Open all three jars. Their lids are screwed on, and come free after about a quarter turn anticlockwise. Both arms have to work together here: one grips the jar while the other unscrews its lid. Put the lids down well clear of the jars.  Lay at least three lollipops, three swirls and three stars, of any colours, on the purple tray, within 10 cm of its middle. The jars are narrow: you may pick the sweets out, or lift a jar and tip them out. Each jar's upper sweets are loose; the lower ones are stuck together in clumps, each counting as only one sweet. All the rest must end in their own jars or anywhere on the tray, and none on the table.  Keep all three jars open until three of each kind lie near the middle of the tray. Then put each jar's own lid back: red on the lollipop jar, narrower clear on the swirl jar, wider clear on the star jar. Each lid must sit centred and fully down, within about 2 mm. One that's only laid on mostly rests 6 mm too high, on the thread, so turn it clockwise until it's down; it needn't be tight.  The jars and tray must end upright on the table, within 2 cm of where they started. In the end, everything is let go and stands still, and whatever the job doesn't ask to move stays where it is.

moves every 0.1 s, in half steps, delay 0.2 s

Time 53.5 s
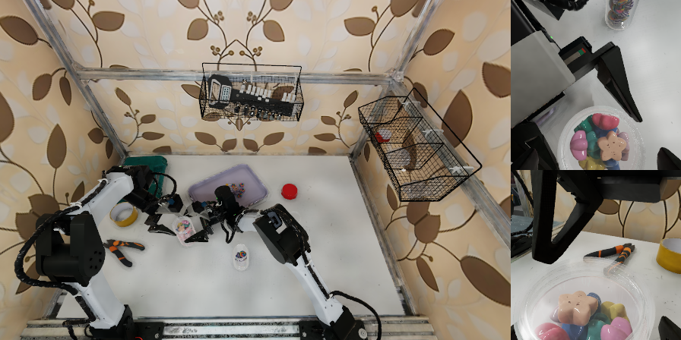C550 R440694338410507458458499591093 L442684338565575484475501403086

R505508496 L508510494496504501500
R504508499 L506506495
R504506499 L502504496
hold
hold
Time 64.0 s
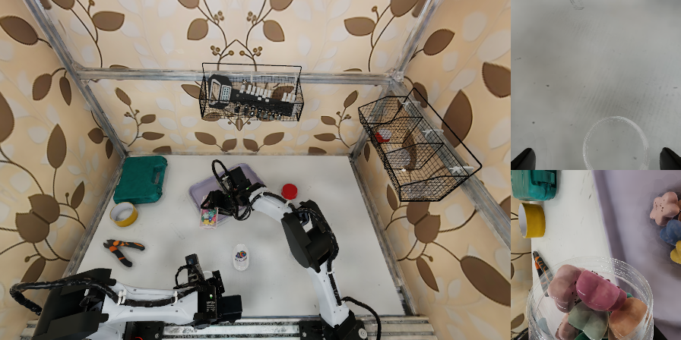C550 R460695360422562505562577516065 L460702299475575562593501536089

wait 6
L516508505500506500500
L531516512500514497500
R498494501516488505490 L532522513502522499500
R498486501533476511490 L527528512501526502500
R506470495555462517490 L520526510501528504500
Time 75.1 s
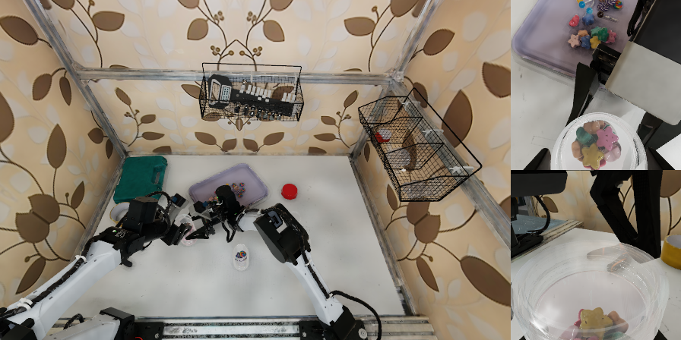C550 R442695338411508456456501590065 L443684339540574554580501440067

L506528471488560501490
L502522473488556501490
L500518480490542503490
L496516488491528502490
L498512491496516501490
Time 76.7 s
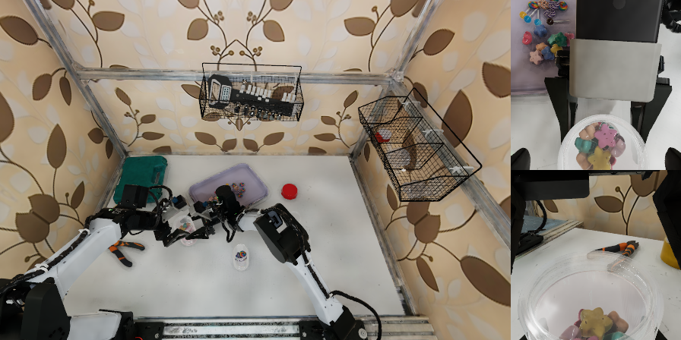C550 R442695338411508456456501590065 L444685340558574533548501413097

L500508493
L500508493
L500508493
L501506494
L500502497
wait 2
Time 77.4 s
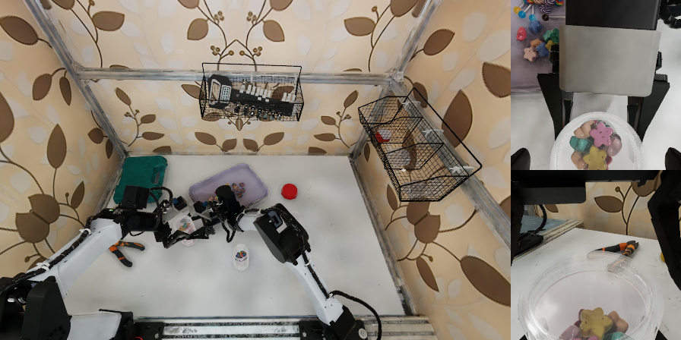C550 R442695338411508456456501590065 L444686339558575532548499412097

R500500500498500501530 L497490490496502501500
R500500500498500501530 L496478481490502500500
R512494513504510502521 L496454485494502499500
R527472537516520505500 L496424501505502496500
R573452548517534500500 L530410507524512485500
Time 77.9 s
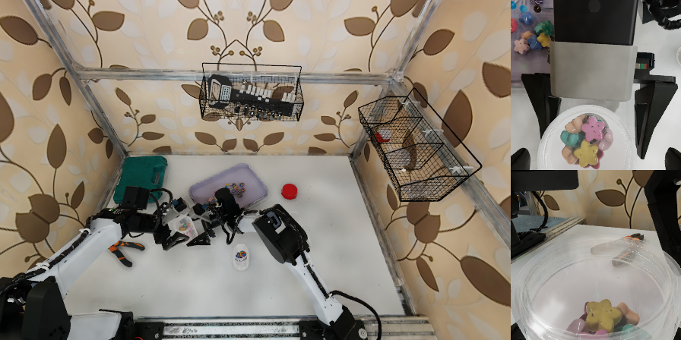C550 R442699336411509456456508590093 L443686336558576528548495413097

R613432555511544492500 L562406506536520475500
R647432577508550484500 L606424481545534464500
R654436597510552483500 L637440463549544456500
R652446601514550479500 L646460441547548450491
R653462588515546476500 L642458439547550445491
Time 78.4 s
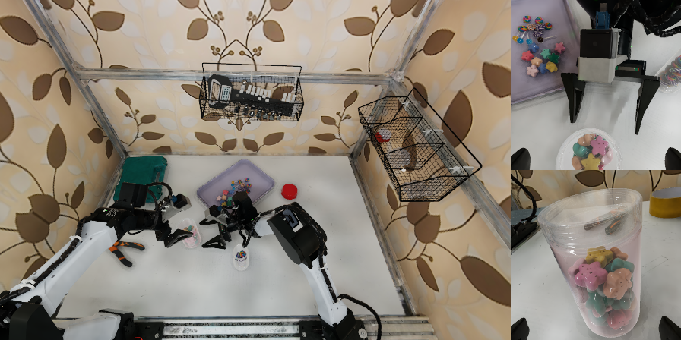C550 R460701339406520474477519596093 L453675334570565530539501408097

R652472577515544474492 L619468446540544443493
R655478571517542472492 L599476452534540442500
R660480568520542470491 L566500468523532448500
R663478565522542469495 L543520478513526453500
R664480560522540469495 L520526493507518462500
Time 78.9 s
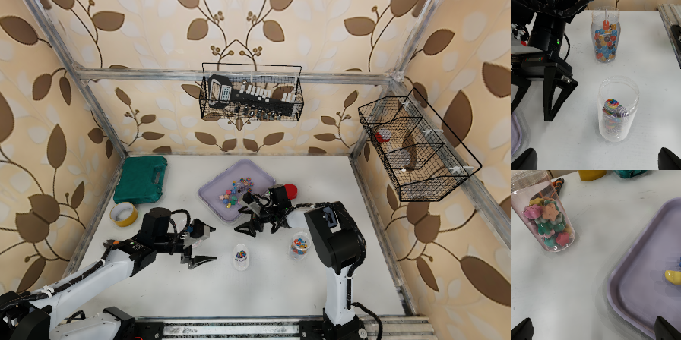C550 R495702354410542506517523596084 L476682317592537510509504401087

R666480556522540466500 L507526500506514471500
R669482546520538463500 L502510509509508478500
R672482537519538458500 L497504512508502484500
R656474519517534462500 L500490510512502489500
R638468504517528465500 L503486510511500492500
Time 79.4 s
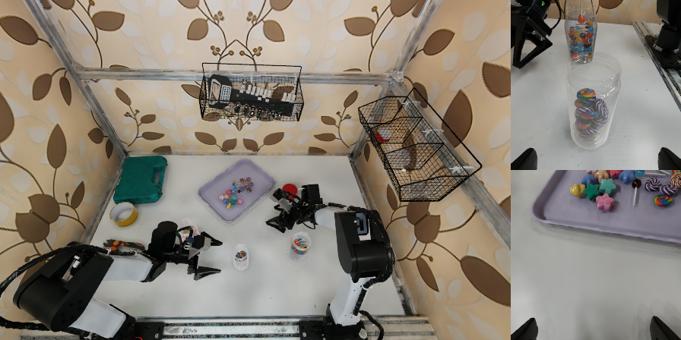C550 R525706360425560528546517587080 L478694314597526500502494400087

R599462499516518475500 L503482510511500494500
R567458503520512483500 L501488512509498496500
R538458511520504490500 L500490510508498497500
R523458518521500494500 L500490510508498497500
R518456527523500498500 L500494507506498498500
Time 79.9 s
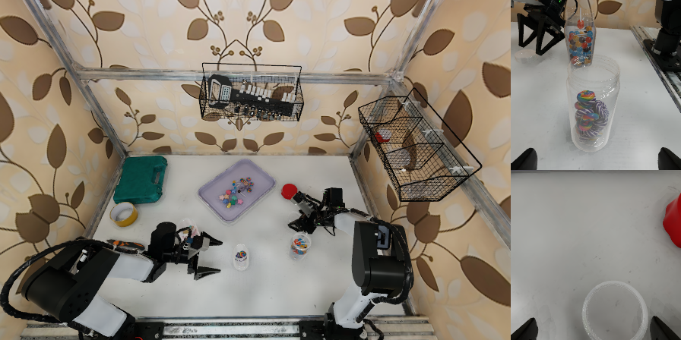C550 R545707357442573537562510578080 L478693314597523500501496400087

R514454529523500498500 L499496506
R514454529523500498500 L501500504
R514452532524498499500 L500500503
R512456529523498498500
R506466525519498498500
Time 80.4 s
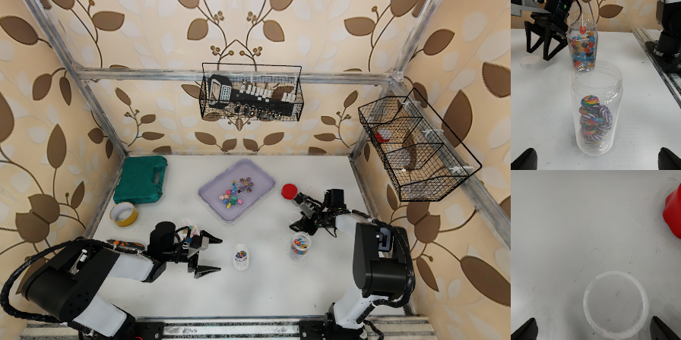C550 R547707356444573538563509577080 L478692315598521501501499400087

R500478520513498500500
R498486514507498502500
R497490510
R498494507
R497498502
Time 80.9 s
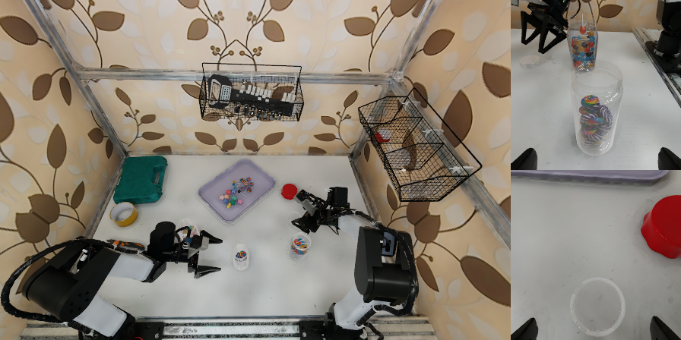C550 R548702359444571544563501578080 L478692315598521501501499400087

hold
hold
hold
R499504498
R499504498
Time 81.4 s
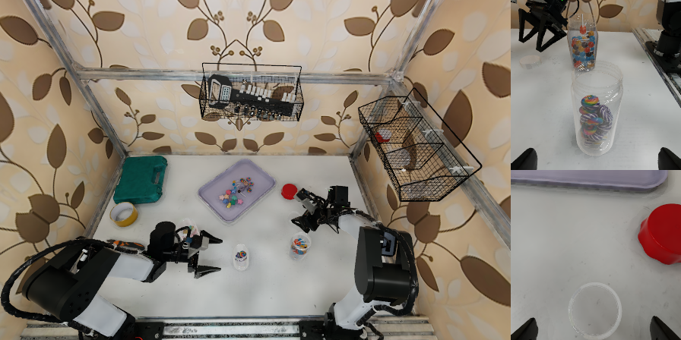C550 R548702360443570544562501578080 L478692315598521501501499400087

R500504497
R500504497
R500504497
R500504497
R496512511502502499500 L512492509505498496500
R491520522504502499500 L522488519510494493500
R488534524 L543494518510494490500
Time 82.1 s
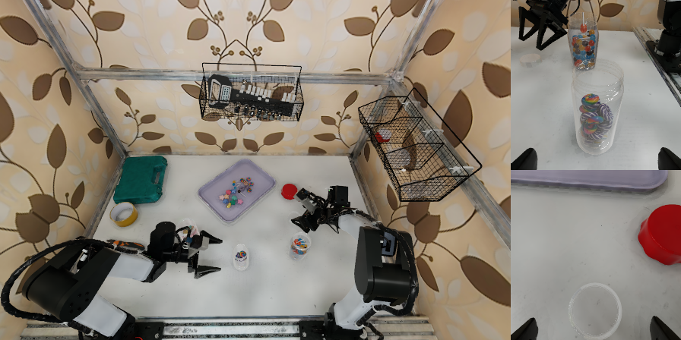C550 R548702360443570544562501578080 L478692315598522502502498400087

R486542521 L561504515506494491500
R488546507502500499500 L576510505503498490500
R491552494496502498500 L583506508504500489500
R496542488495502496500 L573502508506502491500
R496530488 L558500504506502491500
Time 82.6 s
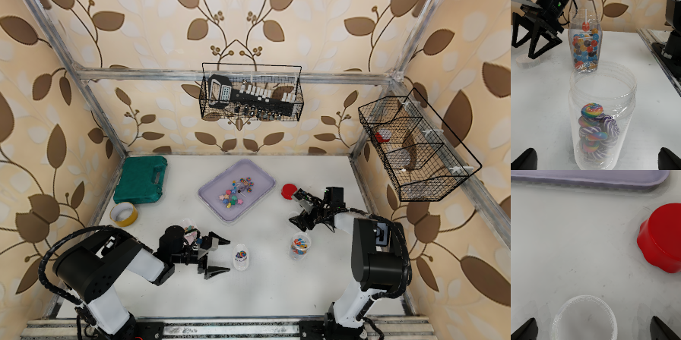C550 R546708364443568545562500578080 L488696315598520502503496400087

R497518490 L534494502505500494500
R498516491 L520494503505500494500
R499516488 L511494502505500496500
R500514490 L511494502505500496500
R500510493 L510498500
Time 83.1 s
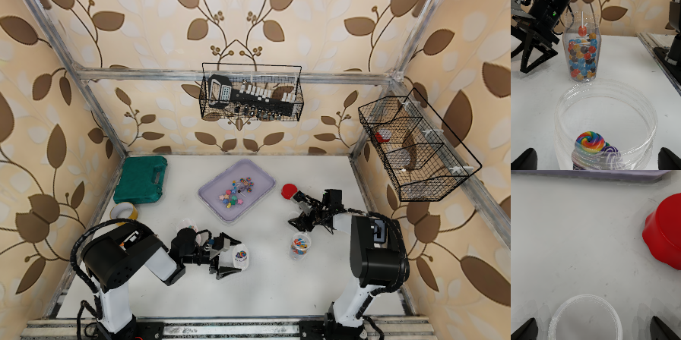C550 R546710363443569545562500578080 L494697316598518502503497400087

R502506499 L510496500
L509498498
L504498499
hold
hold
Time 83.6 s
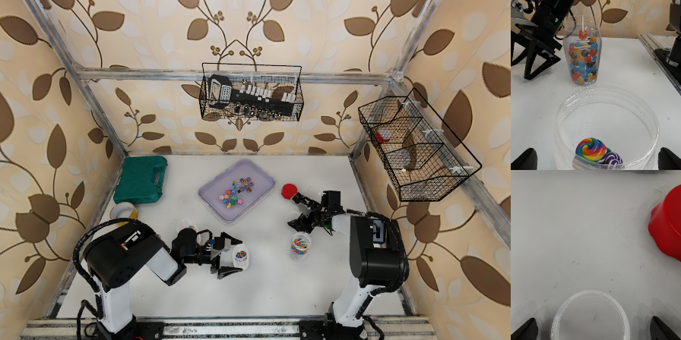C550 R546712362444570544563500578080 L495696316598517502503499400087

hold
hold
hold
hold
R499500498501500502460 L500502500500502500460
R500498500501500502460 L500502500500502500460
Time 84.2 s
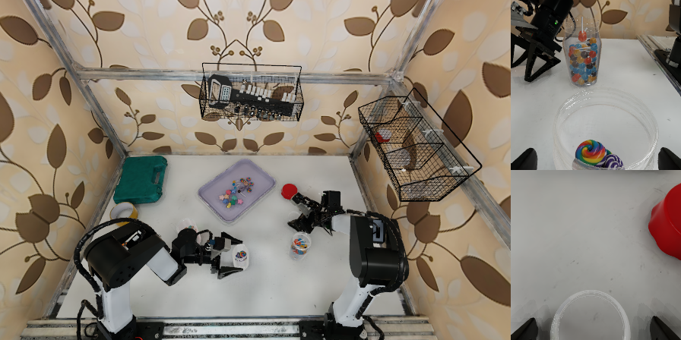C550 R546712362444570544563501578080 L495696316599517502503499400087

R499500498500500503477 L500502500500502500470
R500498500500500500484 L499502498500500500483
R500498500500500500484 L499502498500500500484
R500498500500500500484 L499502498500500500484
R496490485493496500490
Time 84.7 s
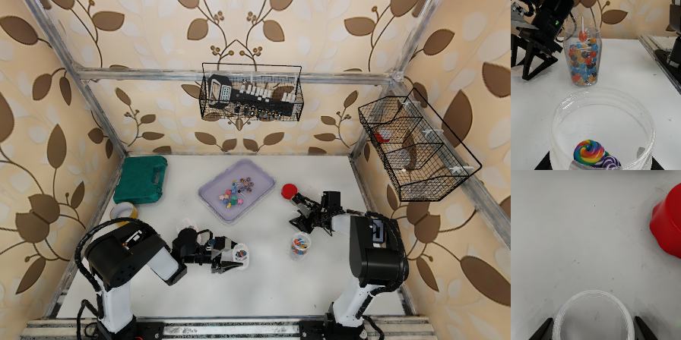C550 R546712362444570544563501578055 L495696316599517502502499400055

R495482469486494501490
R464452465486472501490
R433422463490454500490
R398400466498434501490
R379392461501424502490
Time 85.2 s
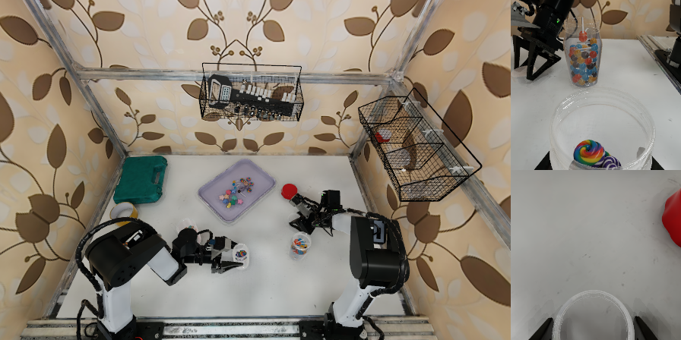C550 R544711359443573537559505580055 L495696316599516502502499400055

R379396441500422503490
R384404422498422501490
R400418392494422502490
R412424371494422502490
R432432356492426503490
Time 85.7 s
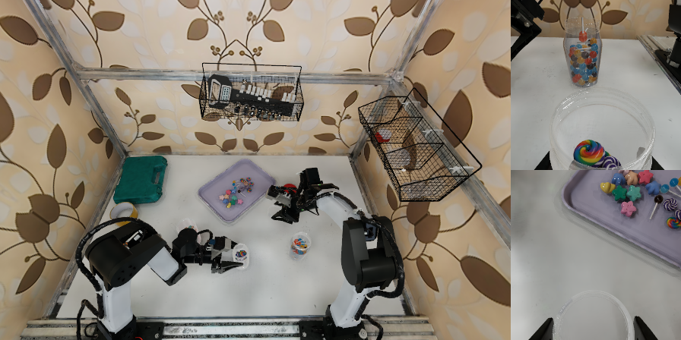C550 R521692356433573512518500598055 L495696316599516502502500400055

R448432347495428506490
R466432358496438508490
R475430376498448511490
R482440409500462510490
R487452432500474510490
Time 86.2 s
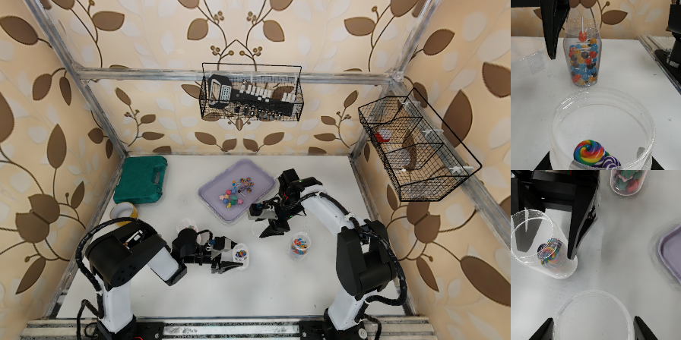C550 R508684333434573481475503597055 L495696316599516502502500400055

R493462458499484508490
R497466470499490508490
R499470476498494507490
R499470478498494507490
R499472478498496507490
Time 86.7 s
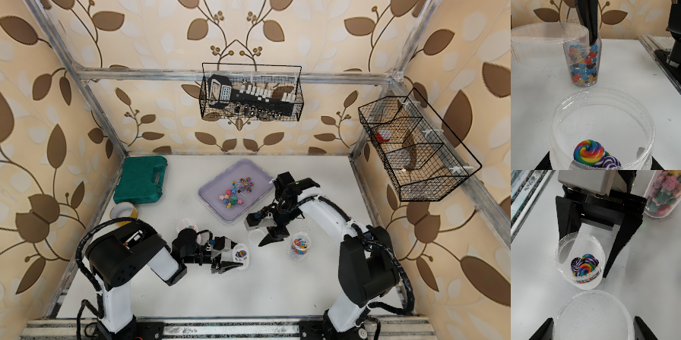C550 R506680325436572473463501593055 L495696316599516502502500400055

R497472480499496506490
R498474484499496506490
R499482488
R498492494
hold
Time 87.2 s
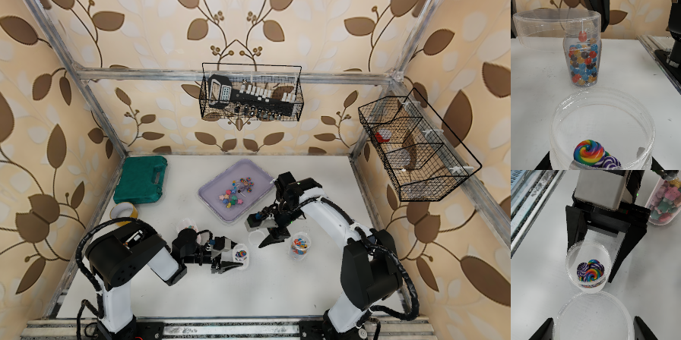C550 R506677323434570472461501592055 L495696316599516502502500400055

hold
hold
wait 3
R482500503500502513490
R465498503498502527490
R456510495494502532490
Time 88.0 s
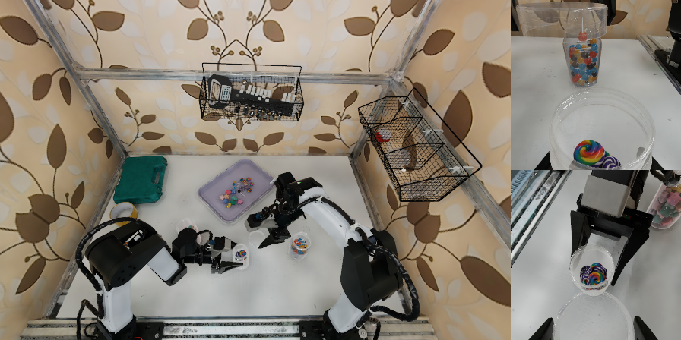C550 R506676322434569471460501592055 L495696316599516502502500400055

R459524485488502531490
R464534485490502520490
R468536491492504513490
R472540493495504506490
R478544491494504502490
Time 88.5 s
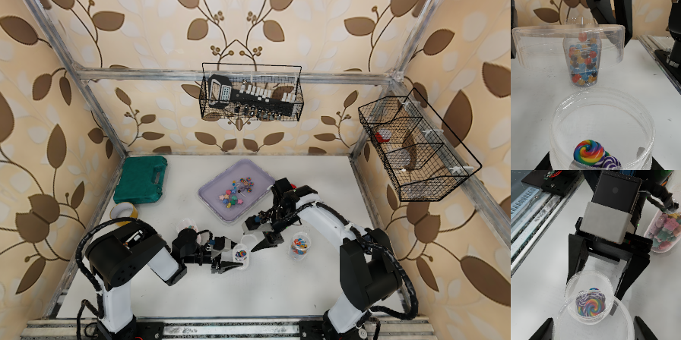C550 R499679320425558468460498591055 L495696316599516502502500400055

R480536493493504500490
R481526494494504499490
R482524496493504498490
R484526492494504495490
R493528490494506489490
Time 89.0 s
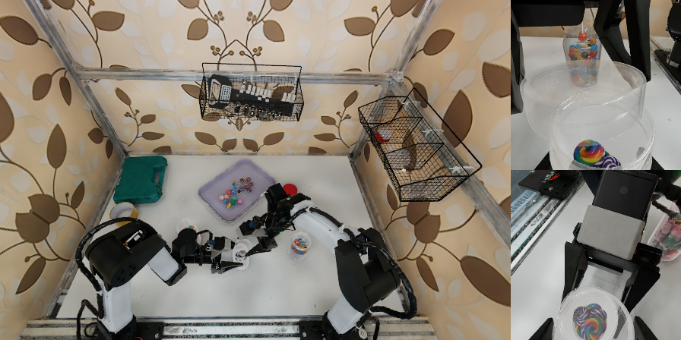C550 R494682318424556468459497591055 L495696316599516502502500400055

R500532493498506484490
R502530496503504480490
R505530496505502476490
R505530496505502474490
R504530499507502472490
